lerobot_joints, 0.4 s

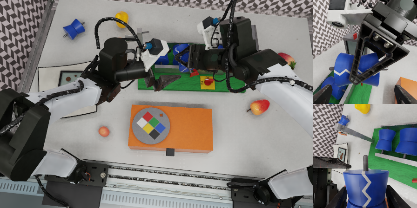R joints 31 96 75 -25 -26 32, 357 -8 198, 32 70 -64, 28 -71 -64, 57. L joints -24 88 41 32 42 11, 332 30 204, 37 -91 -20, -92 -38 1, 88. Camera -11 50 799, 33 2 -94, 10 -99 1
{"right_j1.pos": 30.6, "right_j2.pos": 96.1, "right_j3.pos": 75.2, "right_j4.pos": -24.9, "right_j5.pos": -26.0, "right_j6.pos": 31.7, "right_grip.pos": 61, "left_j1.pos": -24.3, "left_j2.pos": 88.3, "left_j3.pos": 40.7, "left_j4.pos": 31.5, "left_j5.pos": 41.9, "left_j6.pos": 10.9, "left_grip.pos": 95}

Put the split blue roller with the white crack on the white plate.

{"right_j1.pos": 30.6, "right_j2.pos": 96.1, "right_j3.pos": 75.2, "right_j4.pos": -24.9, "right_j5.pos": -26.0, "right_j6.pos": 31.7, "right_grip.pos": 17, "left_j1.pos": -26.8, "left_j2.pos": 93.7, "left_j3.pos": 45.5, "left_j4.pos": 33.7, "left_j5.pos": 38.7, "left_j6.pos": 9.0, "left_grip.pos": 95}
